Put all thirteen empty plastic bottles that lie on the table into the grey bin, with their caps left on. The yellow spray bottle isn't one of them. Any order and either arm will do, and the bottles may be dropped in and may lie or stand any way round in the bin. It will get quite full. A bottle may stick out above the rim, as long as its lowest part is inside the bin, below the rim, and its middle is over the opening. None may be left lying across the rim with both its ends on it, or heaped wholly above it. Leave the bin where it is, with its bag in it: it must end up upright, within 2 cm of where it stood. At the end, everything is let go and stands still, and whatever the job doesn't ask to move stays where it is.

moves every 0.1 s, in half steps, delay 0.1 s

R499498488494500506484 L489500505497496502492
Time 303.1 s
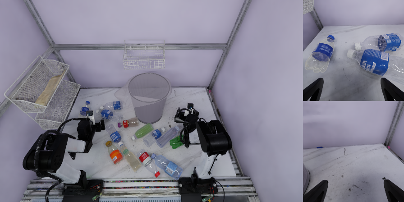C551 R561696391509520598600501491094 L408704373489540591599508509094

R499496477486502512484 L479498512493494504492
R497490459480502521491 L466494520489490509495
R497486445477504530500 L454488528489486512500
R496498428471504536500 L447488528485484517500
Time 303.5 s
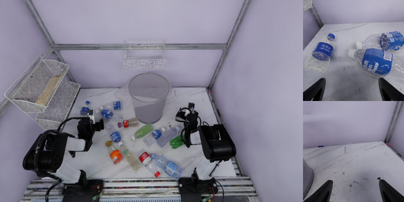C551 R561693388508524597599506490078 L407705375487543589599509510086

R495518420464506540500 L445494522481484518500
R492532409461506543500 L454500514474484519500
R492536405459508544500 L461504507472484519500
R490540398461508545500 L468506502470484520500
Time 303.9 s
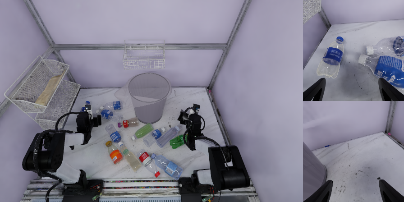C551 R560689378504535594597523487078 L400703379477549584597517516086

R491540396459510547500 L473506499470484520500
R489542397458510545500 L473504499470486520500
R491544396455512544500 L476506499470486520500
R490546398454514543500 L474508498472488519500
